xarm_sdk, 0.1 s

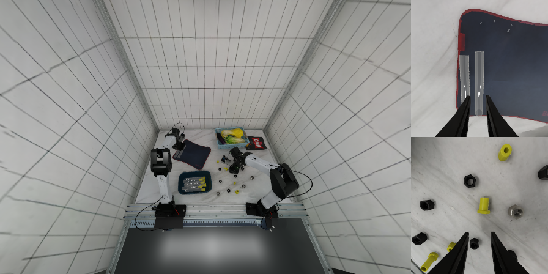R 269 -135 46, 9 21 -97, 88 -48 -3, 37. L 465 291 62, 26 -7 -96, -31 -95 -1, 24. Camera -126 69 923, 64 0 -76, -1 -100 0
right.set_servo_cartesian([268.9, -135.0, 46.0, -178.4, -13.2, 60.9])
right.set_gripper_position(338)
left.set_servo_cartesian([465.0, 290.9, 61.7, -179.4, -15.6, -18.4])
left.set_gripper_position(218)

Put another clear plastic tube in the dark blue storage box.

right.set_servo_cartesian([281.3, -125.9, 59.7, -179.6, -18.5, 61.7])
right.set_gripper_position(340)
left.set_servo_cartesian([465.2, 290.9, 61.7, -179.4, -15.6, -18.4])
left.set_gripper_position(217)
